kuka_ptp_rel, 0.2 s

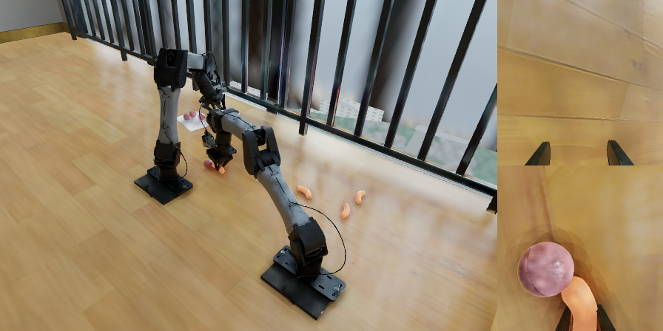R joints 71 157 149 -70 -3 -12, 181 227 15, 3 22 -98, 99 -13 0, 20. L joints 27 109 88 -61 25 7, 379 424 119, 31 -31 -90, 25 -89 39, 48. Camera -545 -564 788, 61 54 -58, 67 -75 1

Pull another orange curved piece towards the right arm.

R: PTP_REL {A1 0.00, A2 0.10, A3 0.68, A4 -0.56, A5 0.00, A6 0.00}
R: GRIP(0.0)
L: PTP_REL {A1 -1.30, A2 -1.20, A3 -1.66, A4 -0.14, A5 2.21, A6 -2.50}
L: GRIP(50.7)
